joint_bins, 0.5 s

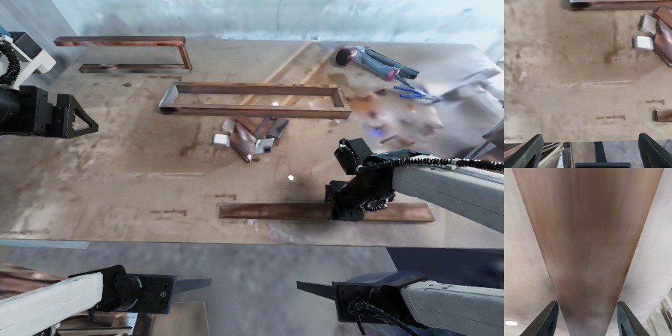R joints 16 88 47 -49 -7 105, 223 -223 33, -3 13 -99, -100 -2 3, 54. L joints 13 77 99 -84 6 12, 274 354 316, 48 0 -88, -1 -100 -1, 90. Camera 47 0 560, 51 3 -86, 3 -100 -1

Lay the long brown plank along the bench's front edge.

129 128 129 128 129 129 254 128 128 128 128 128 128 245
